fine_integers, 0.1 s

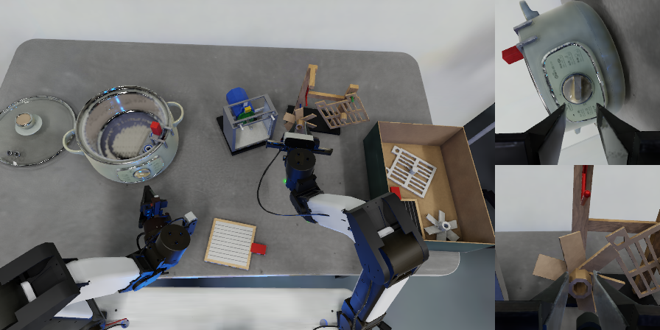R 479 -192 115, 97 -15 -18, -15 -99 1, 22. L 290 196 92, 92 35 -18, -27 23 -93, 29. Camera 15 -4 852, 42 -6 -90, -1 -100 6
47912,-19212,11471,23283,-1658,19433,2176,29014,19604,9182,-13077,12379,-6413,2919

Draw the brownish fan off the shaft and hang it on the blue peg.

47917,-19246,11531,23296,-1725,19467,0,29006,19624,9157,-13074,12386,-6404,2990
